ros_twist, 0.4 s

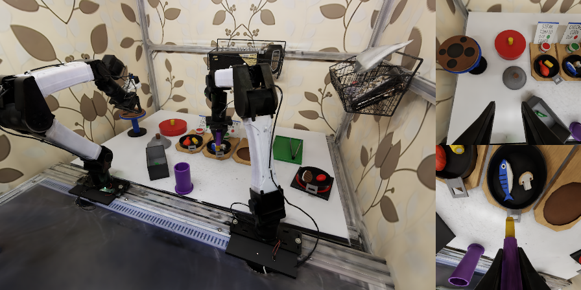R 289 -53 125, -1 2 -100, 42 -91 -2, 22. L 257 319 213, 60 -2 -80, -2 -100 2, 44. Camera -390 -300 533, 80 29 -52, 34 -94 0

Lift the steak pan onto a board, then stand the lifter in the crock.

right_twist: {linear: {x: 0.000, y: -0.001, z: -0.001}, angular: {x: 0.01, y: 0.01, z: 0.00}}
right_gripper: {position: 0.000}
left_twist: {linear: {x: 0.000, y: -0.002, z: -0.002}, angular: {x: -0.01, y: 0.01, z: 0.00}}
left_gripper: {position: 0.044}
